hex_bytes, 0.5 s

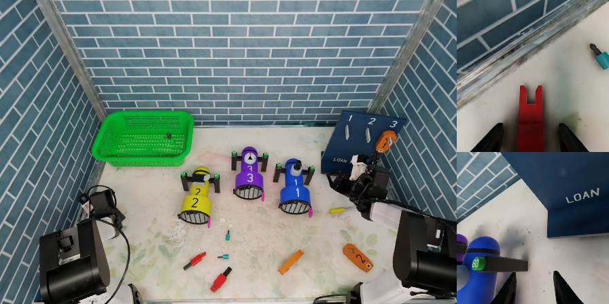R 373 798 524, -25 54 80, 85 52 -9, 40. L -435 872 394, -51 76 41, 62 -1 79, 56. Camera 886, 0 78 63, 100 0 0

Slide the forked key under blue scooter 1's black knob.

8826AB7E4B3592C50B937800800800800800800699
